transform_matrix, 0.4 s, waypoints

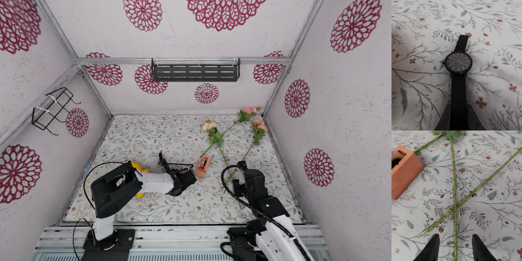R 212 -263 94, 66 10 -74, 15 -99 0, 40. L 300 96 13, 72 39 -57, 49 -87 3, 18. Camera -61 -60 797, 64 -1 -77, -1 -100 0
right matrix: 0.734 0.146 0.663 0.212 0.106 -0.989 0.100 -0.263 0.671 -0.003 -0.742 0.094; gripper: 0.040
left matrix: 0.484 0.493 0.723 0.300 0.302 -0.870 0.390 0.096 0.821 0.029 -0.570 0.013; gripper: 0.018

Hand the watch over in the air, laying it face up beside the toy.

right matrix: 0.735 0.148 0.662 0.212 0.108 -0.989 0.100 -0.263 0.670 -0.002 -0.742 0.094
left matrix: 0.493 0.490 0.719 0.297 0.263 -0.872 0.414 0.104 0.829 -0.015 -0.559 0.013; gripper: 0.000
